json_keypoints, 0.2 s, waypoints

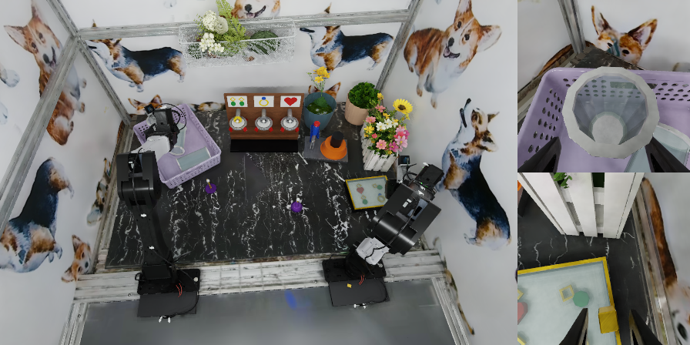R 268 -500 63, 61 -7 -79, -10 -99 0, 36. L 580 382 103, 70 46 -55, 55 -84 0, 75. Camera -197 1 977, 52 -1 -85, -6 -100 -2
{"right": {"points": [195.2, -492.1, 157.7, 271.2, -472.3, 62.8, 265.4, -528.1, 63.1]}, "left": {"points": [496.6, 326.8, 169.1, 606.4, 341.7, 102.8, 554.0, 421.5, 102.6]}}

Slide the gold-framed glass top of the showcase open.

{"right": {"points": [195.6, -473.9, 149.9, 271.0, -453.8, 54.5, 265.3, -509.1, 54.6]}, "left": {"points": [509.7, 332.1, 160.1, 621.0, 344.0, 95.9, 571.4, 425.3, 95.5]}}
